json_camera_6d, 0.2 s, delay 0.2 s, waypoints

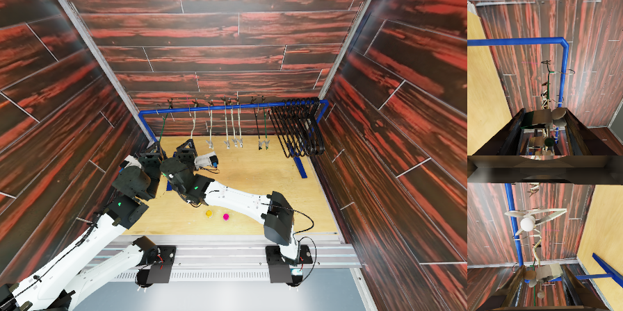R -171 -37 587, 0 -76 65, 1 65 76, 54. L -290 -25 561, -7 -80 60, 2 -60 -80, 53. Camera 796, 0 -62 -79
{"right": {"position": [-0.171, -0.037, 0.587], "rotation": [1.000, -0.003, -0.007, 0.008, 0.653, 0.757], "gripper": 0.054}, "left": {"position": [-0.290, -0.025, 0.561], "rotation": [-0.997, 0.046, -0.061, 0.021, -0.600, -0.800], "gripper": 0.053}}

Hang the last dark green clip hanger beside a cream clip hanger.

{"right": {"position": [-0.170, -0.038, 0.587], "rotation": [1.000, -0.012, -0.001, 0.009, 0.653, 0.758], "gripper": 0.047}, "left": {"position": [-0.290, -0.025, 0.557], "rotation": [-0.997, 0.043, -0.064, 0.025, -0.605, -0.796], "gripper": 0.042}}
